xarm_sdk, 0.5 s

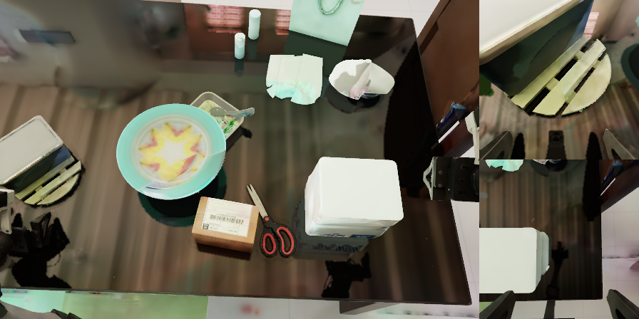R 278 -361 313, 46 -2 -89, -2 -100 1, 92. L 273 507 26, 82 -10 -56, -10 -99 3, 92. Camera 7 13 903, 44 0 -90, 3 -100 2
right.set_servo_cartesian([278.3, -361.3, 313.4, 179.4, -27.5, -1.0])
right.set_gripper_position(850)
left.set_servo_cartesian([273.4, 506.9, 26.2, 176.7, -55.8, -2.8])
left.set_gripper_position(850)

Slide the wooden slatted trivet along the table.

left.set_servo_cartesian([295.9, 510.2, 15.5, 178.5, -56.0, -3.5])
